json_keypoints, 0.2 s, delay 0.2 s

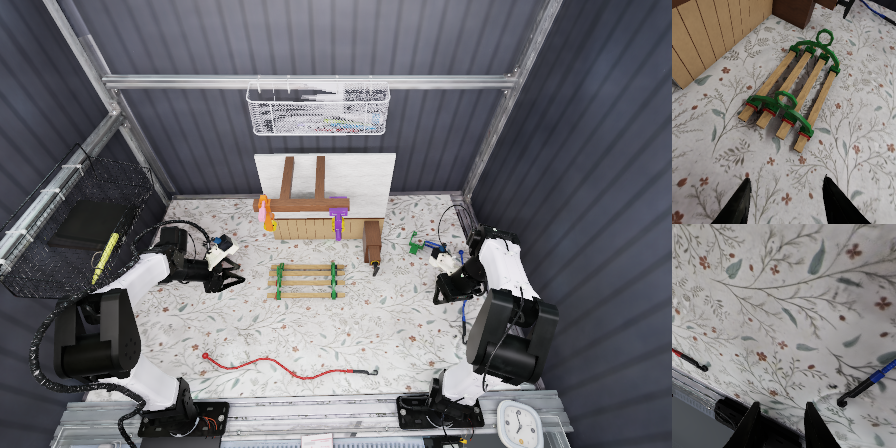R 240 -341 121, -4 31 -95, 25 -92 -31, 29. L 334 212 122, 26 -75 -60, -88 -44 17, 47. Camera -131 -53 891, 64 -2 -77, -2 -100 0
{"right": {"points": [244.3, -378.2, 235.0, 233.9, -318.9, 128.4, 246.2, -363.5, 113.4]}, "left": {"points": [302.8, 302.6, 194.6, 304.6, 197.3, 128.0, 363.6, 226.7, 116.7]}}

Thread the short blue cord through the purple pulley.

{"right": {"points": [288.4, -441.6, 200.7, 256.4, -407.0, 87.7, 247.7, -453.9, 86.0]}, "left": {"points": [302.7, 302.9, 195.3, 304.9, 198.4, 127.7, 363.8, 228.0, 116.8]}}
